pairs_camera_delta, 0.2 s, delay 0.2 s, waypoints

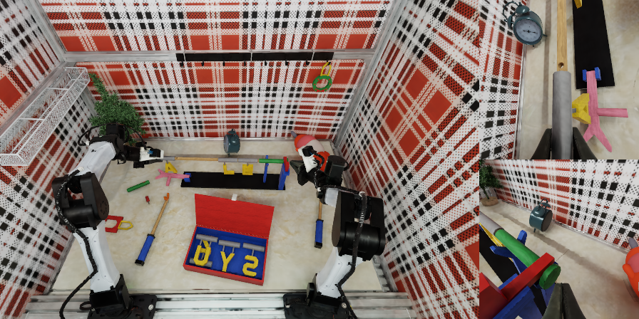R 216 16 943, -60 -41 69, 79 -47 40, 0. L -334 -6 970, 64 13 75, -4 99 -14, 19. Camera 882, 0 -65 -76

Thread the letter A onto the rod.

R: position x=+0 y=+1 z=+0 rotation rx=-0.1 ry=-0.2 rz=-0.4 grip=+1 | L: position x=+40 y=+2 z=-4 rotation rx=-0.8 ry=-0.2 rz=+0.1 grip=-6
